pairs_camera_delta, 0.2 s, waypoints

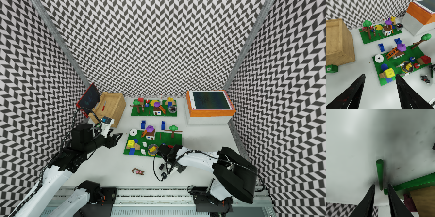R 97 339 732, 20 49 85, -64 -59 49, 26. L -257 132 650, 38 -17 91, 90 30 -32, 62. Camera 795, -1 -64 -77

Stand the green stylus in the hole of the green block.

R: position x=+1 y=+0 z=+1 rotation rx=-0.2 ry=-0.3 rz=-0.3 grip=-26 | L: position x=+0 y=+0 z=+0 rotation rx=-0.3 ry=+0.1 rz=+0.1 grip=-37
